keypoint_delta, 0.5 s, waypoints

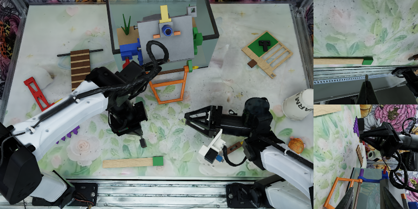R 86 703 211, -97 16 19, -14 -98 10, 44. L -63 732 180, 31 90 -29, 92 -22 31, 3. Camera 844, -1 94 34, 100 2 0

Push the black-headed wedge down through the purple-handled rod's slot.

R474488448512526488499539496 L545497508501491475508491483
